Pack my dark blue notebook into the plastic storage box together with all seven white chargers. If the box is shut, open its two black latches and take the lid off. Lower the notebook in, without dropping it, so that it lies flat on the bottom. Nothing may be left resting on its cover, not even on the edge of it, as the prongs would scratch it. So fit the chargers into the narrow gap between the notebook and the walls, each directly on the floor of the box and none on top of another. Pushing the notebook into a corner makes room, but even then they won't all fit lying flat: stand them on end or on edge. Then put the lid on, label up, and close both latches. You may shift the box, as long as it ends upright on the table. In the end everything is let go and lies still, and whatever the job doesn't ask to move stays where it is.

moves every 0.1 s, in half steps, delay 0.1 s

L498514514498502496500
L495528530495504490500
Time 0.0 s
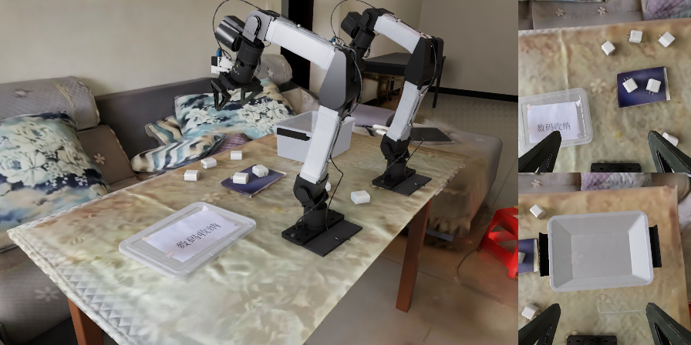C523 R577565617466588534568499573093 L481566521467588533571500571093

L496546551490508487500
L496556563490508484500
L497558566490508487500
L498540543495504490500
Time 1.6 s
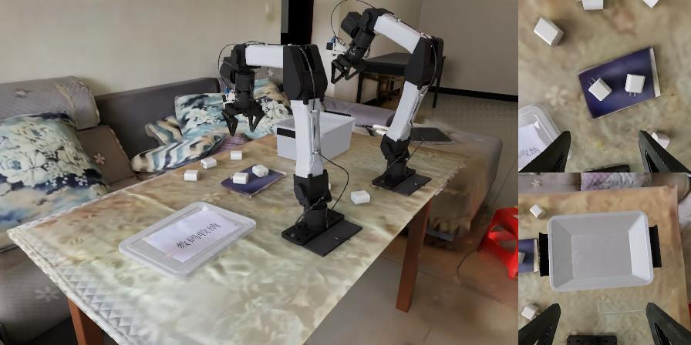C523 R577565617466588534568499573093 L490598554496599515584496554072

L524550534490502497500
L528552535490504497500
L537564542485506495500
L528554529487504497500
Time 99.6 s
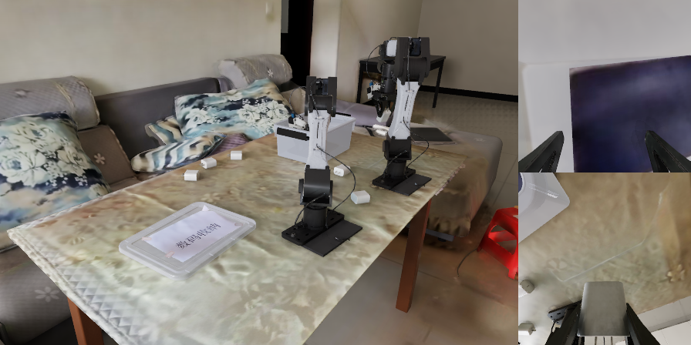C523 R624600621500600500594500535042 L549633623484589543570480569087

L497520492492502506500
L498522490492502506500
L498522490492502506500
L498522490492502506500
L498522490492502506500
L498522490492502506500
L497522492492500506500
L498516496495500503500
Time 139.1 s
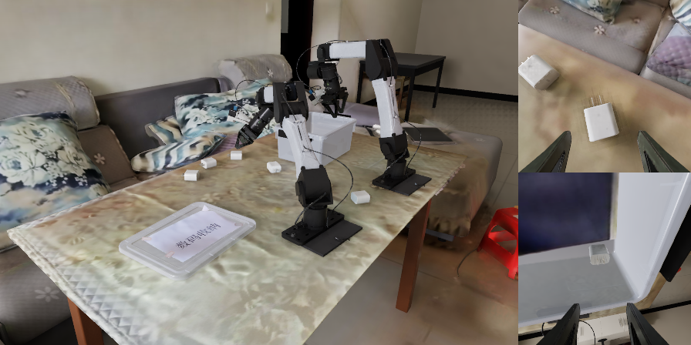C523 R582601632527596501561482577051 L482626613438577517525498597071

L503508497
L503504497
hold
hold
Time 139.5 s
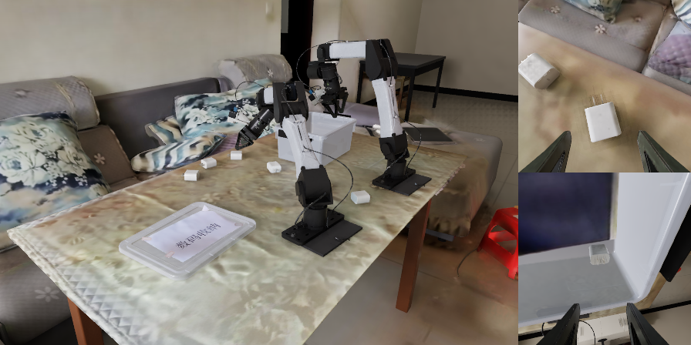C523 R582601632527596501561482577051 L482627612438577516525500597071

L502496501
L502496501
L502496501
L499500502
L497506500
L491518498
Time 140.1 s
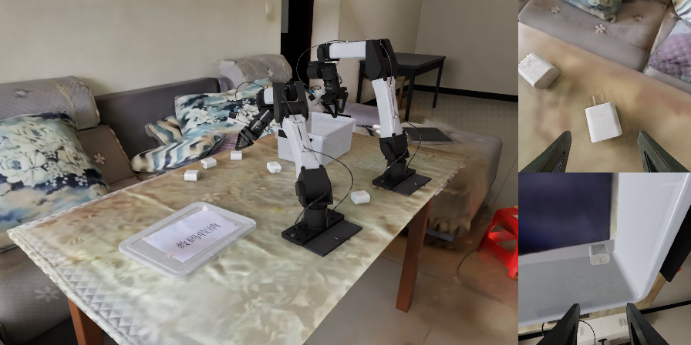C523 R582601632527596501561482577051 L482627613438577517526499597071

L487528494
L487520494
L487518494
L490518499
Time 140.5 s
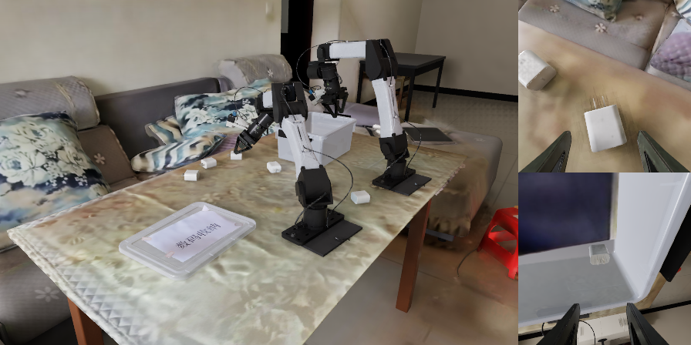C523 R582601632527596501561482577051 L480631612438576517525499597071

L493522499
L494524498
L494524498
L493524499
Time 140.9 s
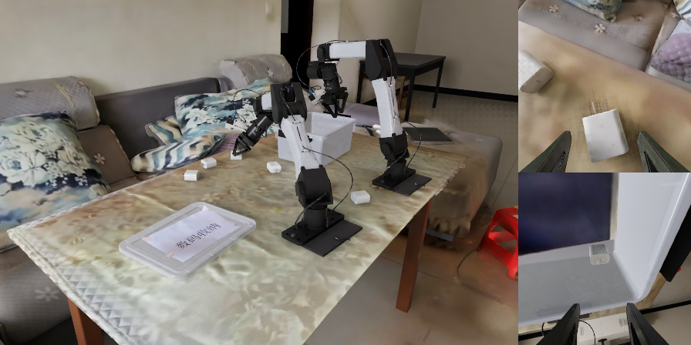C523 R582601632527596501561482577051 L479633613438576517526499597071

L493520499
L494520500
L494518500
L497514500
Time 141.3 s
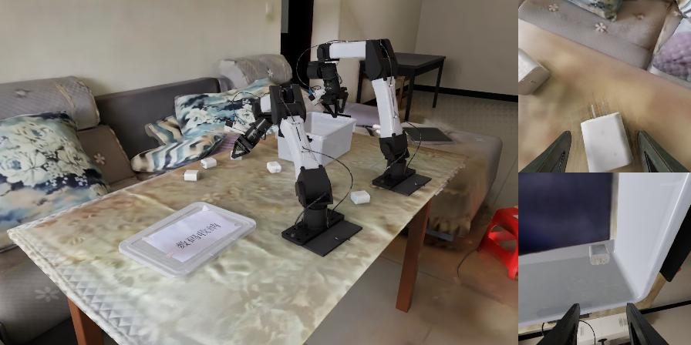C523 R582601632527596501561482577051 L478636613437576516525500597071

L498510499
L498506499
L500506500
hold
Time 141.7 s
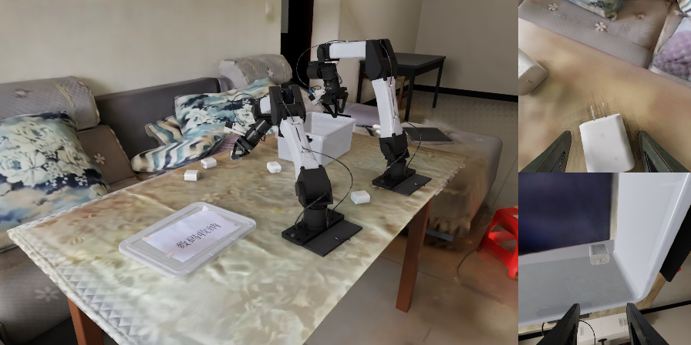C523 R582601632527596500561482577051 L478637613437576516526500597071

hold
hold
hold
hold
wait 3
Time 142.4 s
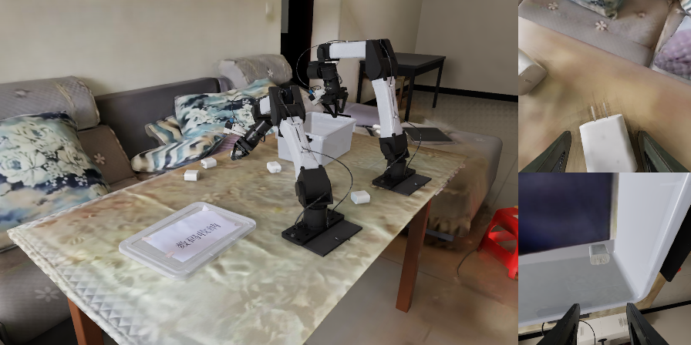C523 R582601632527596500561482577051 L478637612438577516526501597071

hold
L500496500501500498491
L500496500503500500491
L500496500502500501482
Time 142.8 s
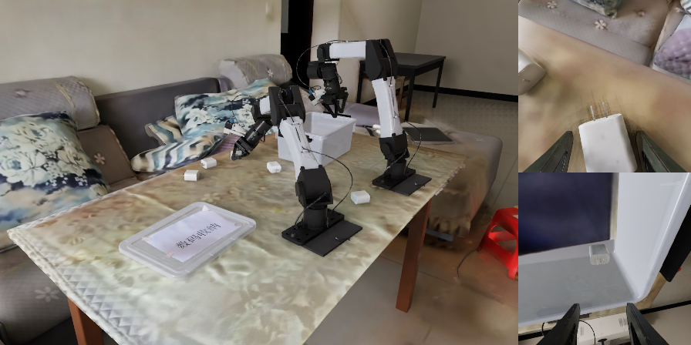C523 R582601632527596500561482577051 L478638613438577516526500597063

L500496500500500500482
L501496498500500500482
L500496500500500500482
L500496497500500500482
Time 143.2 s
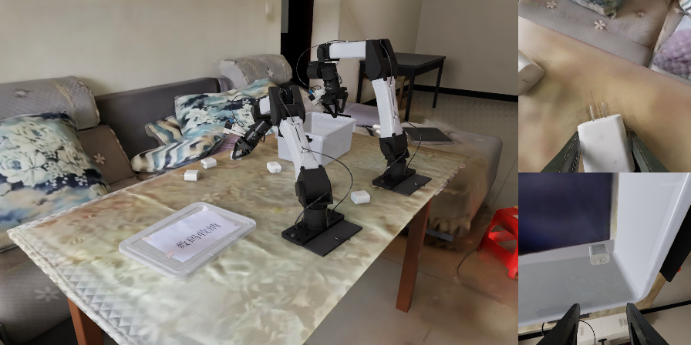C523 R582601632527596500561482577051 L478638613438577517526500597048

L501496498500500500491
L501496498500500500491
L500496497500500500491
hold
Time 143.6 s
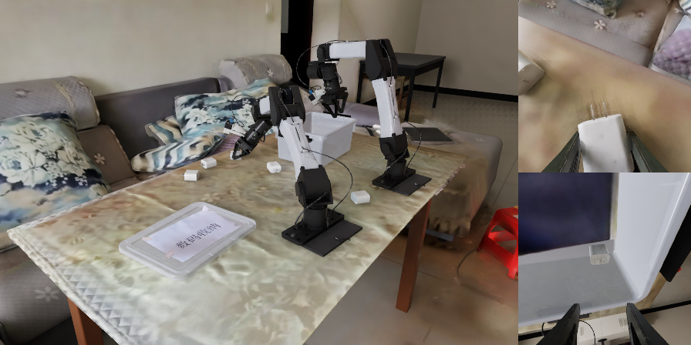C523 R582601632527596500561482577051 L478638613438577517526500597048

L501496498
L501496498
L499484502502500501490
L499474504
L499444504504500501490
L498416506509500502490
L506408487509500502490
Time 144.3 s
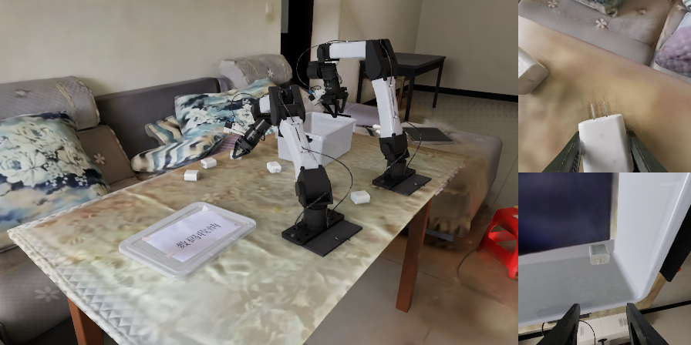C523 R582601632527596500561482577051 L479636612439578515526502596047

L516400466507498504490
L516392448503504503490
L514388444502510501490
L504408443493520496490
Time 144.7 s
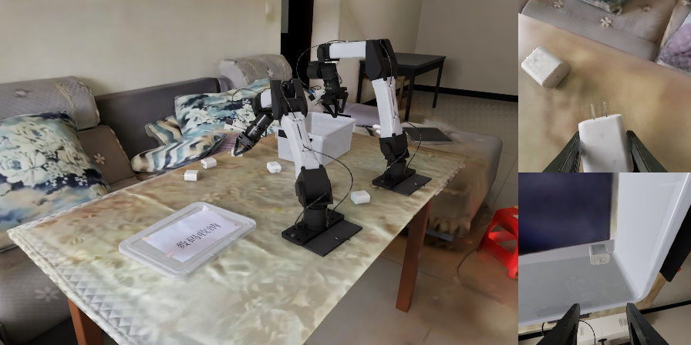C523 R582601632527596500561482577051 L481629604441579513528505596047

L494434445484530491490
L490456441479536487490
L491468440476540485490
L501466440477544483490
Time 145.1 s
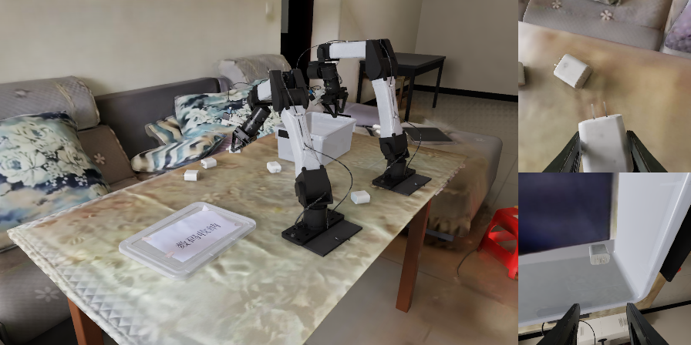C523 R582601632527596500561482577051 L478626595449585510542515590047

L506462444480546483490
L510460445483550483490
L510462445486550483490
L514464444487552481490
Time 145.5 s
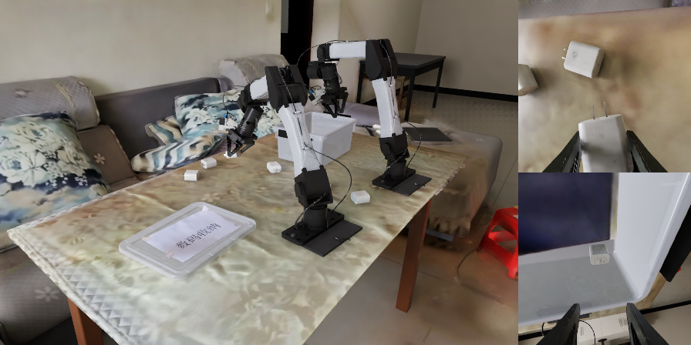C523 R582601632527596500561482577051 L478627585461592507561520576047

L518466442489552482490
L522468443492552482490
L525468443493554481490
L527468444497554479490
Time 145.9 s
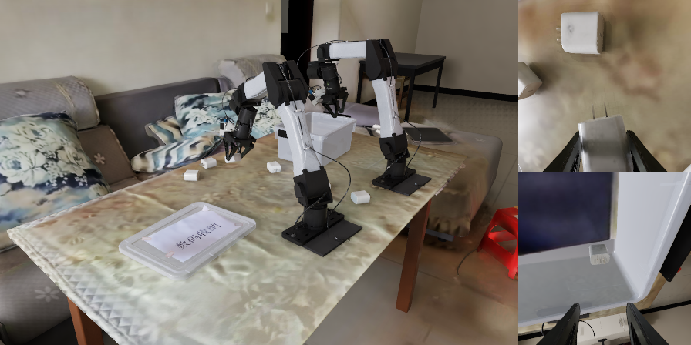C523 R582601632527596500561482577051 L479628574474596506580518558047

L530470444500554479490
L534470445503554479490
L538470446505556478490
L540470447510556479490
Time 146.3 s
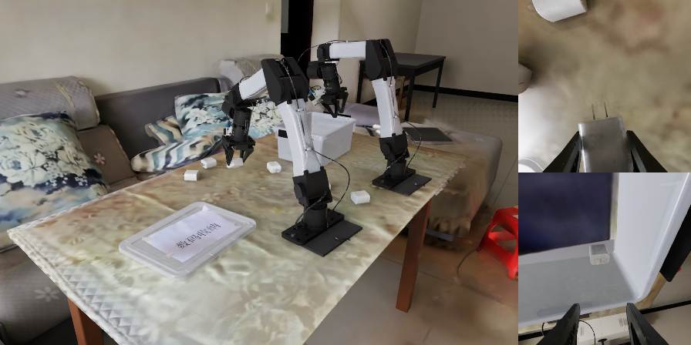C523 R582601632527596500561482577051 L482628563488599506593509536047

L543472447513556479490
L547472448515556479490
L550472451517558480490
L553472453521556481490
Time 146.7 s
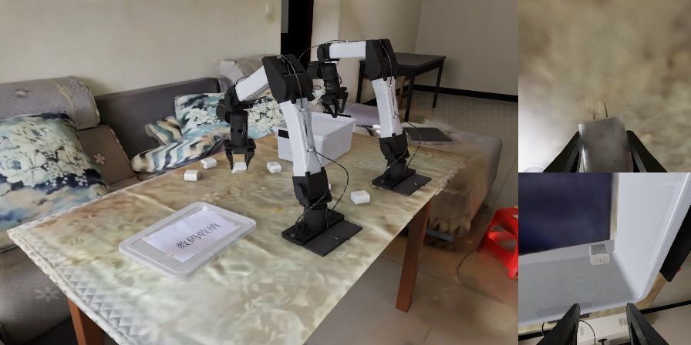C523 R582601632527596500561482577051 L487628553502600509599497512047

L555472457524556481490
L556474459527556481490
L559474461531554482490
L562474461536554483490
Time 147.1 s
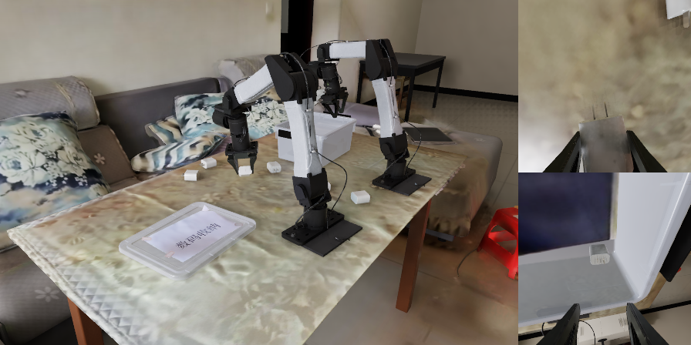C523 R582601632527596500561482577051 L493628544516598514598486487046

L564472465537552484490
L564472468540552487490
L566474472543550487490
L566476475546548489490
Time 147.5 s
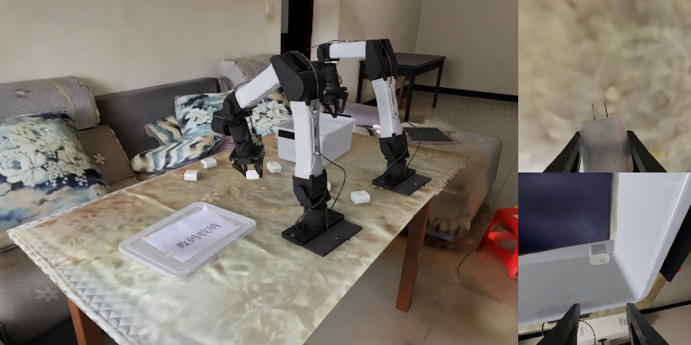C523 R582601632527596500561482577051 L501627536528593522591481463046

L564476478549546492490
L550476490539534494490
L545476496539530497490
L544478495537526497490
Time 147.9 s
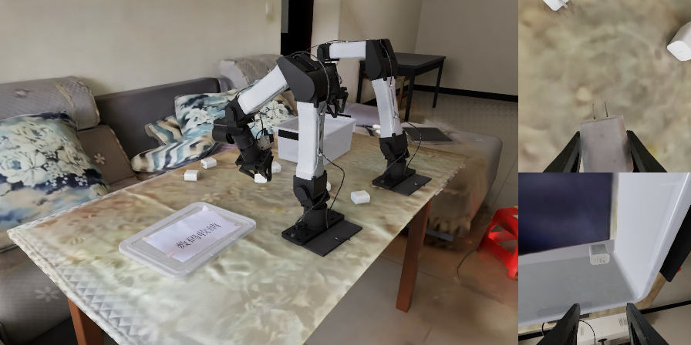C523 R582601632527596500561482577051 L507627532537588530582485445046

L543480492537522497490
L535478499531518498490
L530482502528516498490
L527486502525512498490
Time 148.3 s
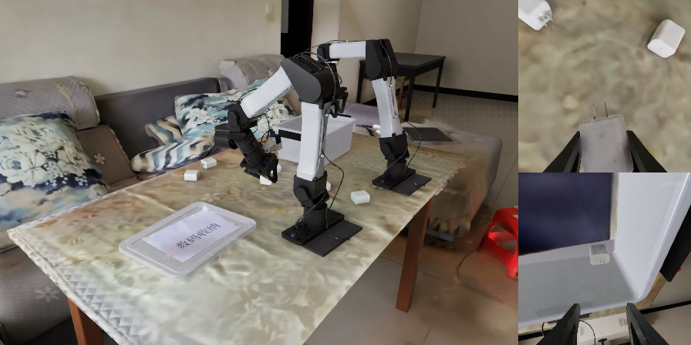C523 R582601632527596500561482577051 L511626530541584536576490436046

L528490501525510498490
L527490502526510501490
L526490504526510501490
L520488507523508501490
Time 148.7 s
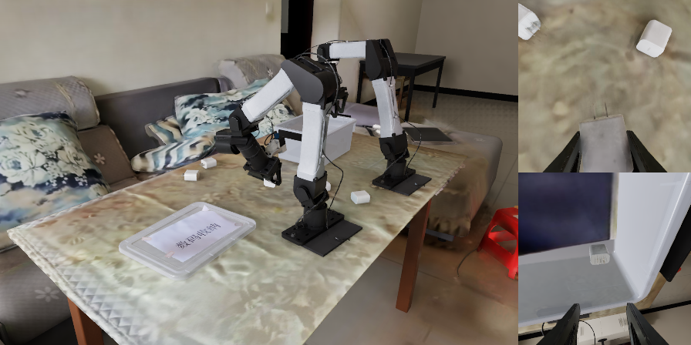C523 R582601632527596500561482577051 L515628528544581539572493431046

L515486507518504500490
L511484509516502500490
L509484511514500499490
L511484509513500500490
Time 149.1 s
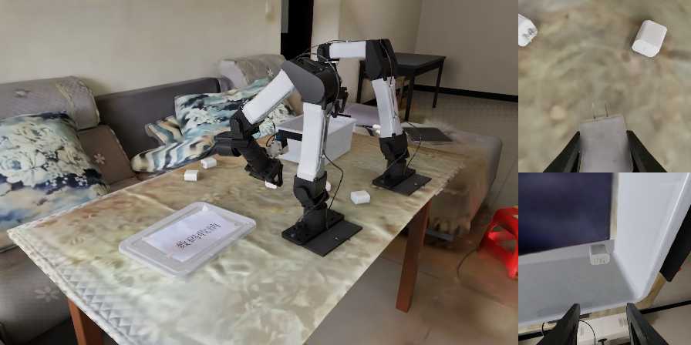C523 R582601632527596500561482577051 L515628528545579540571495429046

L511484509513500500490
L509484508511500499490
L509484508511500499490
L508484509511498499490
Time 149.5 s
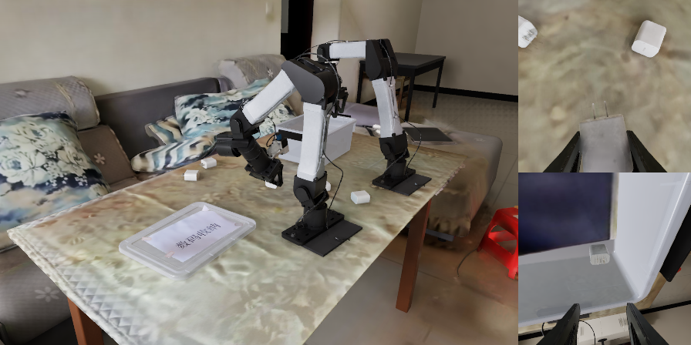C523 R582601632527596500561482577051 L515628528545579540570496429046

L508484509511498499490
L508484509511498499490
L509484508511498499490
L509484508511498499490
L509484508511498499490
L511502509511500499490
L512516508513500498490
L513526503508500497490
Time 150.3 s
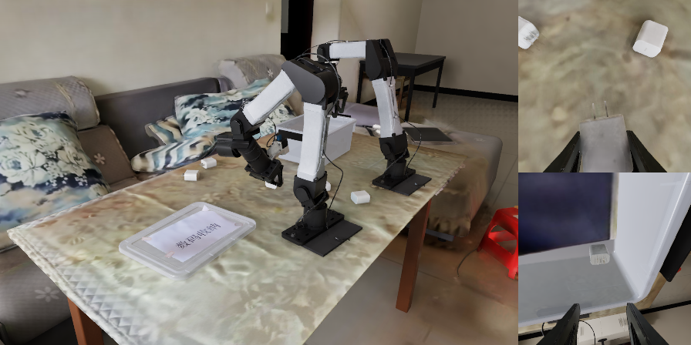C523 R582601632527596500561482577051 L515629528544579543570499429046

L514520502505500494490
L513518503504500493490
L510516503505500494490
L510516503504500495490
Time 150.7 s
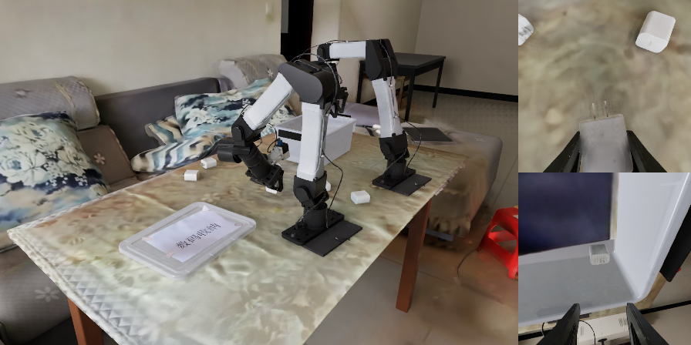C523 R582601632527596500561482577051 L516633528545578543570500429046

L512516502502500494490
L510512503502500494490
L512514502502500494490
L512514502504500495490
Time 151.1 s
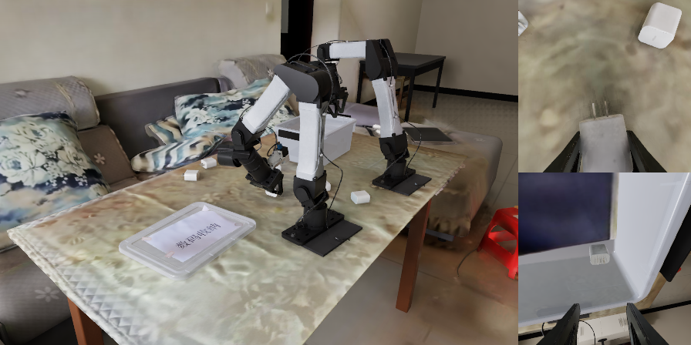C523 R582601632527596500561482577051 L516636528545578543570499429046

L512510502504500495490
L512504502502500494490
L509500502504500495490
L507500504504498495490
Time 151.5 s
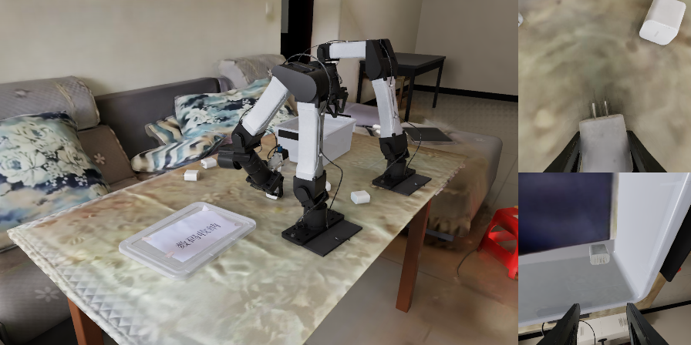C523 R582601632527596500561482577051 L516637528545578543570499429046

L507500504
L509498502502498494490
L510498503502498494490
L510498503502498494490
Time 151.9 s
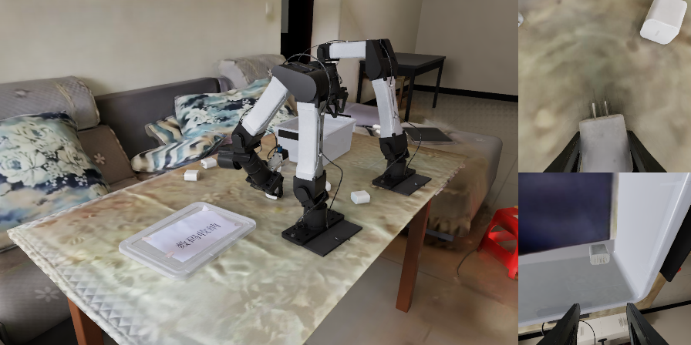C523 R582601632527596500561482577051 L516637528545578543570500429046

L510498503502498494490
L510498503502498494490
L510498503502498494490
L510498503502498494490
L510498503502500494490
L509498502
L506500502
L504500501
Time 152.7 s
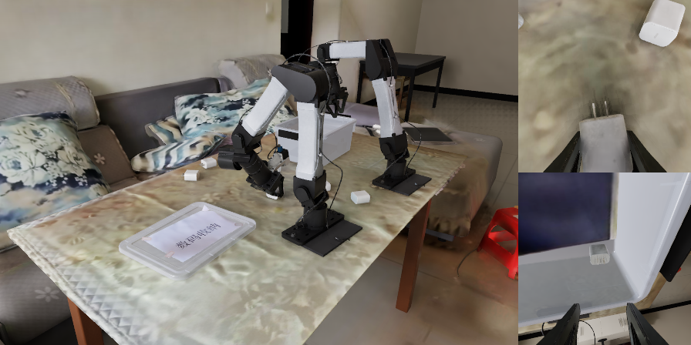C523 R582601632527596500561482577051 L516637528546577544570499429046

L504498501
L504498501
hold
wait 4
R497484500505500504500 L502500501501500498521
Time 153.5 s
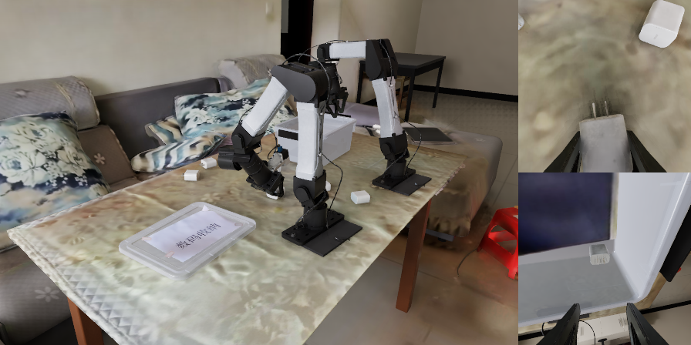C523 R582601632527596500561482577051 L517637529546577544570499429046

R496468502510502506500 L502500501500500500521
R486440501524504512500 L502500501500500500513
R476414500535506517500
R476420503534506516500 L500500497
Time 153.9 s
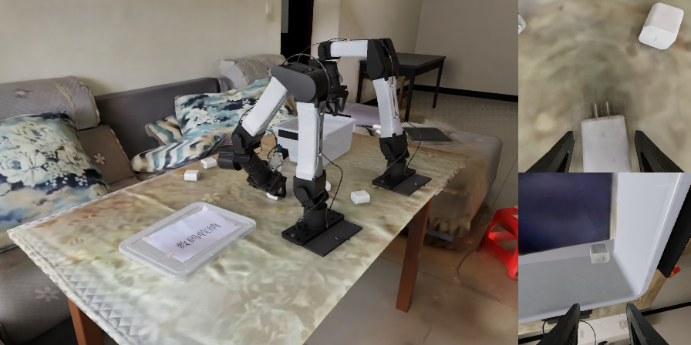C523 R580597631523597506562480576051 L517637529546576545570499429065

R465424504540512515500 L494482500500500503500
R456432505542516512500 L490466505503500505500
R439440498546522511500 L485446508503500508500
R430442498552526513500 L477430515507500511500
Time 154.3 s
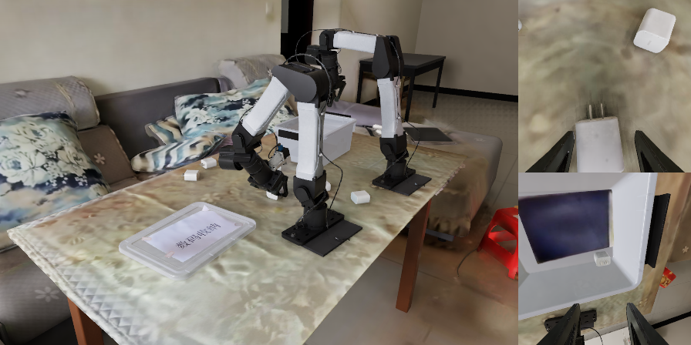C523 R572588628517596522565472571051 L518634528548576544570497429065

R448454506543526511500 L476442516507500511500
R451466502541528511522 L464450524507498511500
R445474500541530511522 L451452532504498511500
R430480493539528510511 L443450539504498511500
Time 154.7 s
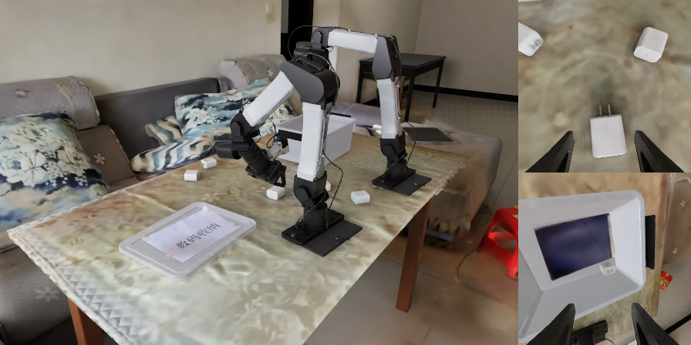C523 R562584624516592536571464561072 L514626531545576546571501429065

R427488487539528510500 L435458545503498508500
R428498486539528507500 L431468547502496507500
R429506482537528506500 L427468551503496508500
R450502494532524506500 L448474540502496507500
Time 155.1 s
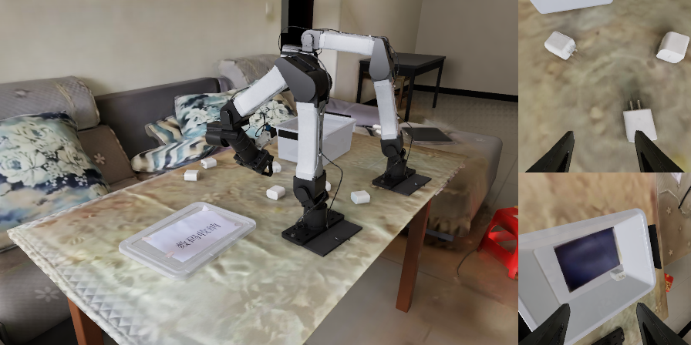C523 R549584617515586549576459550072 L503621538541577549571506430065

R454502489533522507500 L448476540502496507500
R450504481535520509500 L443478546503498505500
R438510468538516508500 L429476555503498508500
R450508481532514506500 L449480541503498505500
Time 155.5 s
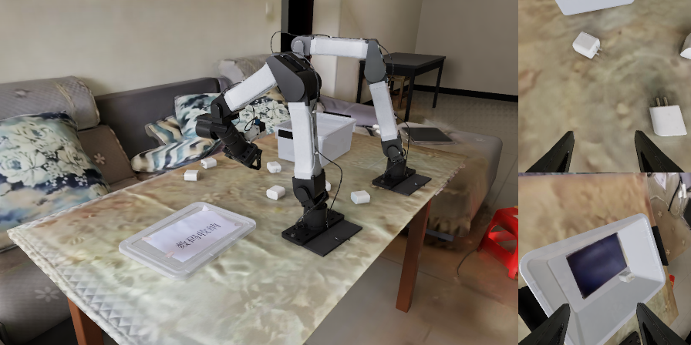C523 R541587610515580558580456541072 L494618545538577551572510431065

R457510482532514509500 L451480542503496505500
R459512478535514511500 L443480549503496505500
R450520463536510513500 L431480559503496508500
R460520476530508508500 L452486543
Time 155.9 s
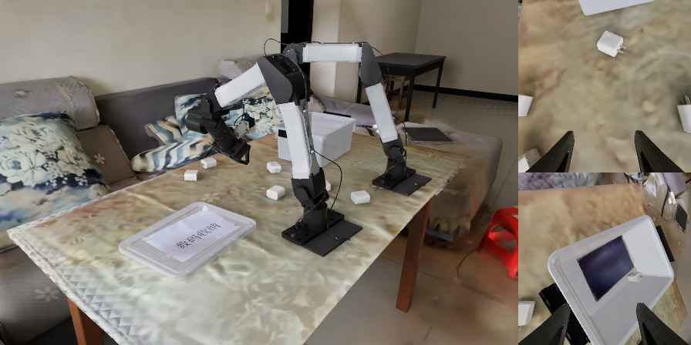C523 R534589603513574566583455534072 L484616553535577554573515433065

R467524480529508512500 L452488543502498504500
R470524480530508518500 L443488551503498505500
R466528469532506522500 L431488559503496508500
R473522477525506516500 L452490543503496505500
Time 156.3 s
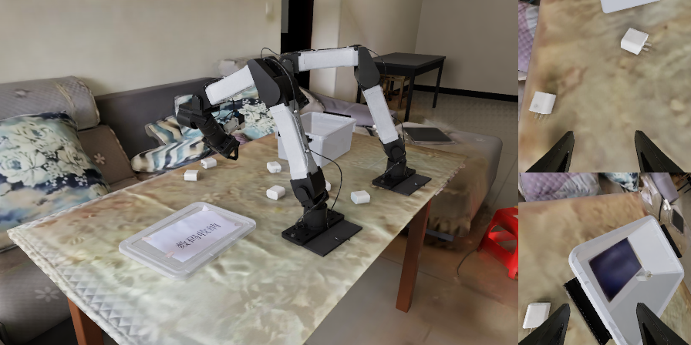C523 R530593596509568573586458529072 L475616560532576556573518434065

R476524479526504519500 L454492545503496505500
R473530477526504522500 L445494553505496507500
R472534465526502525500 L434498562505496507500
R478520476523502519500 L454500545503498505500
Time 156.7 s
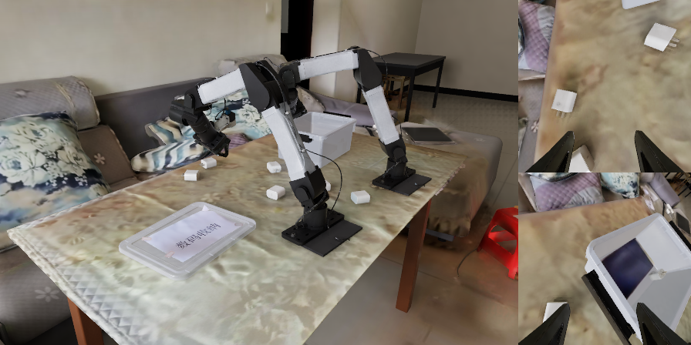C523 R526597589501563578590466526072 L466616567529576559573522436065

R481528476523502522500 L454502545503496505500
R477536472525502526500 L447502552505496507500
R477544459525500529500 L438506563506496508500
R477552456524498531500 L446514557505496507500
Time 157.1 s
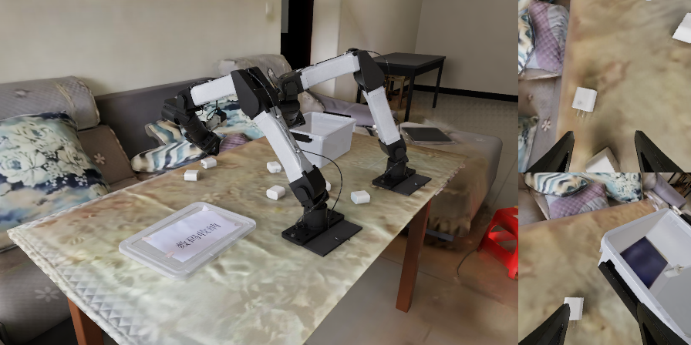C523 R523602582492558581594477526072 L458617575525575561573526437065

R481562458524500531500 L457518547506496505500
R486566461522500529500 L462514544505496507500
R488572468520500525500 L473512538503498505500
R490576475517500523500 L484514534
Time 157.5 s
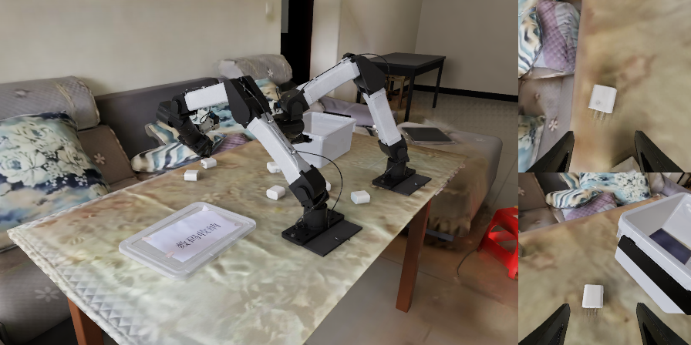C523 R520612573481551584596491527072 L452621580523574563574529439065

R495568485517500517500 L492512528
R498562496517502511500 L498518527
R498556506515502507500 L499522528
R497540510513502506500 L502520523
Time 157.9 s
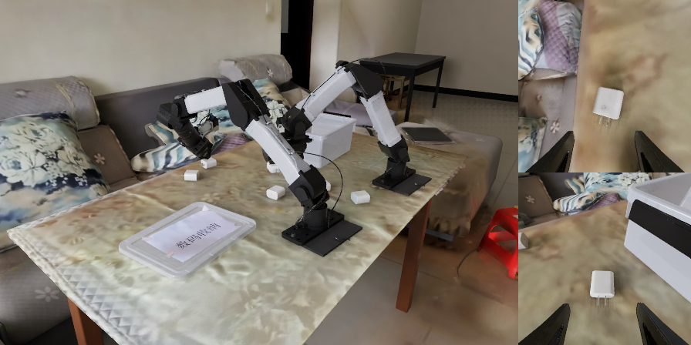C523 R519623570477548585596498527072 L451623584522573565573532439065

R499532517513500500500 L505526515495498496500
R496528523513500500500 L507530511495498496500
R499524523513500498500 L503526508
R501524527514500493500 L503518508
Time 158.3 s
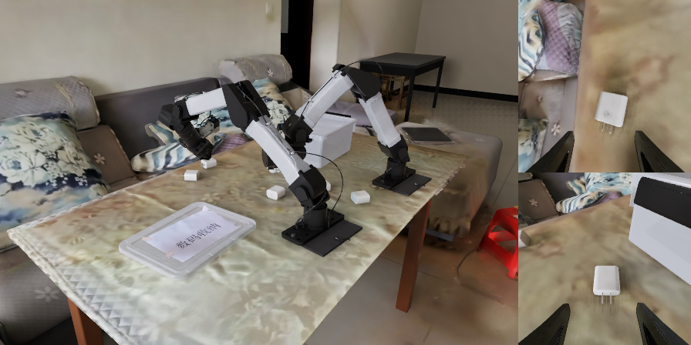C523 R518627570475548584596502528072 L452625586522573565573531439065

R501524530514502493500 L505516504
R501526533514502493500 L505516504
R502522528514502493500 L505516504
R505518525515500492500 L505516504
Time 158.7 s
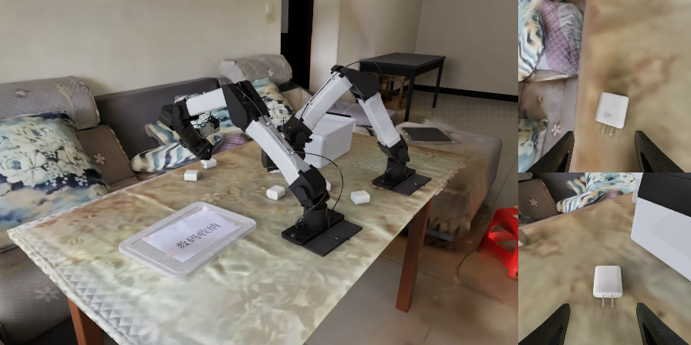C523 R517629571475548584596502528072 L452625586522573565573531440065

R500510521514500496500 L505516504
R497502519514502496500 L504516501
R496496517513502498500 L503516500
R494496516511502499500 L503516500
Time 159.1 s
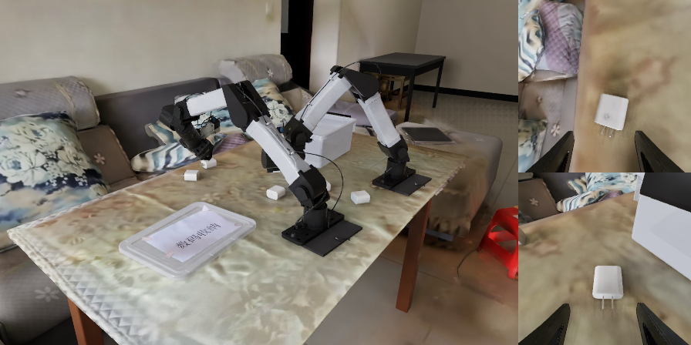C523 R517629572474547584596502528072 L452626586523573565573531439065

R493496515510502501500 L500512500
R494496516511502499500 L500512500
R494496516511502499500 L500510500
R494496516511502499500 L500510500
R494496516511502499500 L500510500
R494496516511502499500 L500510500
R494496516511502499500 L500510500
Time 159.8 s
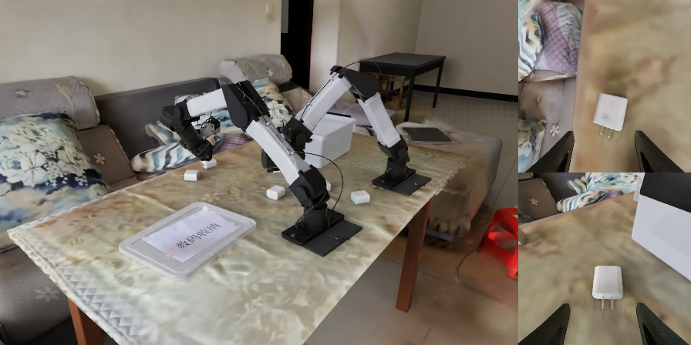C523 R517629572474547584596502528072 L452626586523573565573531439065

R494498513510502501500 L500510500
R494498508507502501500 L500510500
R495496503 L500506500
R494496500
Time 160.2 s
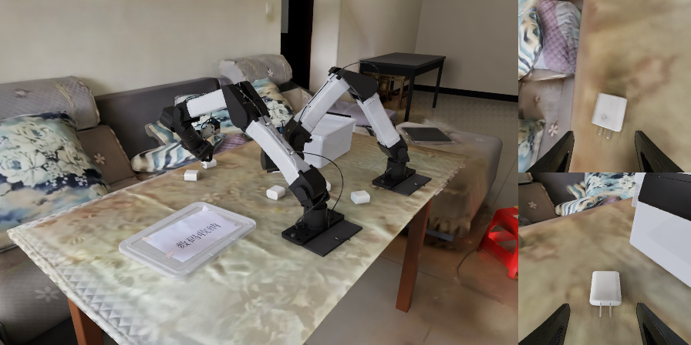C523 R517629574475544586596500528072 L453627586523573564574530439065

R494498500
R494498500
R494500500
R496500499
R496500499
R496500499
R496500499
